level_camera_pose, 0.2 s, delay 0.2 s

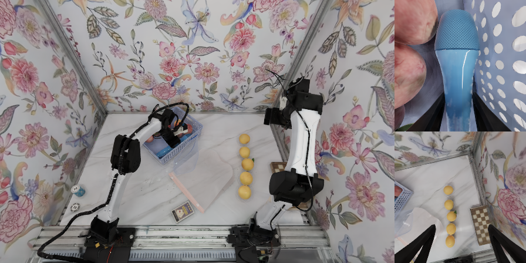R 344 563 513, 10 88 46, 98 0 -22, 92. L -119 855 607, 34 94 4, 56 -17 -81, 48. Camera 880, 0 77 64, 100 0 0
R586641378510588546598500478092 L470714402534594504556483419048

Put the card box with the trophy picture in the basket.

L472679402547584526555495416048
